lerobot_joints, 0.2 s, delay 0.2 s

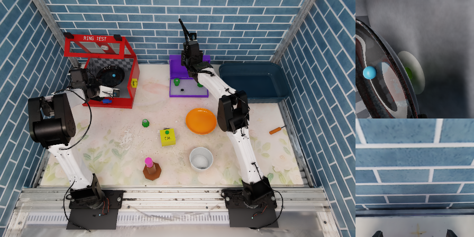R joints 24 149 136 -13 22 10, 674 -88 155, 91 -2 -41, -2 -100 1, 52. L joints 12 116 73 0 18 106, 525 353 68, 73 -17 -66, -64 16 -75, 4. Camera -118 -8 833, 51 -1 -86, -1 -100 1
{"right_j1.pos": 23.8, "right_j2.pos": 148.7, "right_j3.pos": 135.9, "right_j4.pos": -12.7, "right_j5.pos": 22.2, "right_j6.pos": 9.5, "right_grip.pos": 57, "left_j1.pos": 11.5, "left_j2.pos": 115.9, "left_j3.pos": 72.7, "left_j4.pos": -0.2, "left_j5.pos": 17.6, "left_j6.pos": 106.1, "left_grip.pos": 4}

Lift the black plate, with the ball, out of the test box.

{"right_j1.pos": 26.7, "right_j2.pos": 132.4, "right_j3.pos": 122.1, "right_j4.pos": -20.4, "right_j5.pos": 23.1, "right_j6.pos": 13.3, "right_grip.pos": 52, "left_j1.pos": 11.5, "left_j2.pos": 115.9, "left_j3.pos": 72.9, "left_j4.pos": -0.4, "left_j5.pos": 17.6, "left_j6.pos": 106.1, "left_grip.pos": 0}
